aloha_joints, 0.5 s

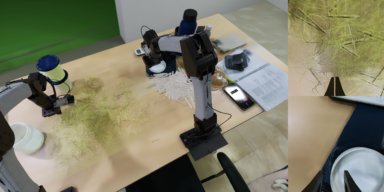R joints 5 121 87 -36 0 -1, 476 -306 35, 35 4 -93, 10 -99 0, 37. L joints -12 123 90 -56 4 82, 393 249 19, 0 -8 -100, -100 7 -1, 4. Camera -107 -8 742, 48 -21 -85, -42 -91 -1
[-0.217, 2.140, 1.565, -0.975, 0.071, 1.426, 0.04, 0.090, 2.108, 1.518, -0.620, -0.006, -0.013, 0.40]

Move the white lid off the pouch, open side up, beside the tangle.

[-0.090, 2.171, 1.575, -0.986, 0.008, 1.556, 0.04, 0.098, 2.106, 1.488, -0.620, -0.001, -0.009, 0.39]
